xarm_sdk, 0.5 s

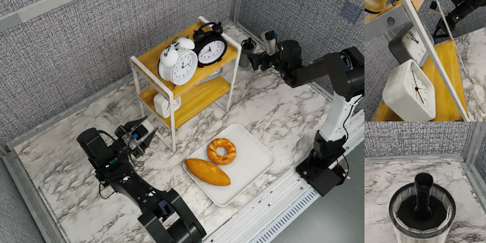R 458 -419 126, 94 -14 -32, -13 -99 5, 92. L 363 167 261, 19 -98 -7, -89 -14 -43, 42. Camera -88 391 1062, 42 -33 -85, -61 -79 0
right.set_servo_cartesian([457.6, -419.3, 125.9, 170.6, -71.2, 1.2])
right.set_gripper_position(845)
left.set_servo_cartesian([363.0, 167.0, 261.0, -99.2, -64.1, -161.0])
left.set_gripper_position(389)

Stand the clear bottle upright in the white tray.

right.set_servo_cartesian([458.1, -415.1, 115.9, 179.8, -69.8, -5.4])
right.set_gripper_position(849)
left.set_servo_cartesian([359.7, 169.7, 268.3, -98.6, -63.6, -161.2])
left.set_gripper_position(390)
